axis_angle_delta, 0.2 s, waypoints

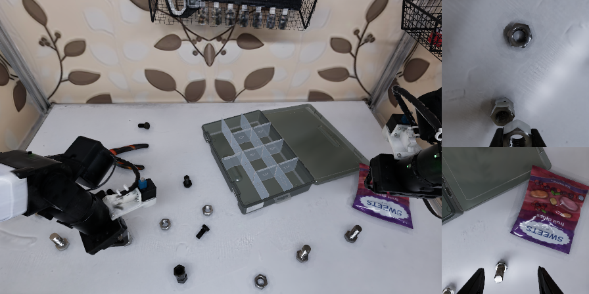R 296 -345 142, 40 -6 -91, -14 -99 0, 50. L 241 183 59, 8 -20 -98, -83 -56 4, 23. Camera 10 -13 571, 68 -2 -74, -3 -100 0

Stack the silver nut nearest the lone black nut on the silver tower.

right position: 0.0 0.0 -0.1; rotation: 0.39 0.91 0.13 0.2; gripper: 4.9
left position: 0.6 0.4 0.6; rotation: 0.22 -0.85 0.48 2.4; gripper: 1.1
